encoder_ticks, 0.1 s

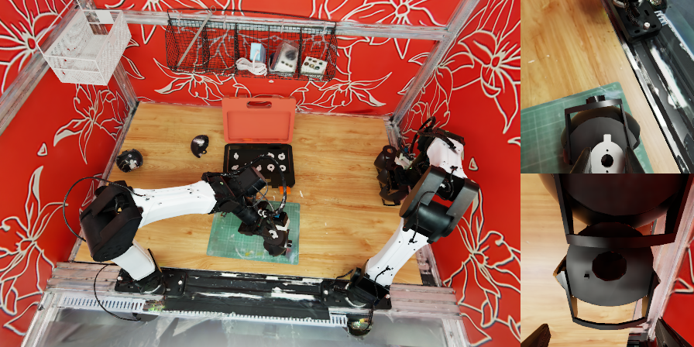R joints -26 112 92 -74 1 -30, 314 -469 105, -6 0 -100, 4 -100 0, 78. L joints -54 91 57 -28 35 48, 139 -42 118, -23 -65 -72, -94 34 -1, 25. Camera -153 -9 897, 54 1 -84, 6 -100 2
1746,3320,3096,1212,2064,1710,78,1438,3085,2692,1735,2444,2593,25

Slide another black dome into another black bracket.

1746,3304,3054,1284,2067,1707,78,1445,3102,2674,1769,2448,2592,22
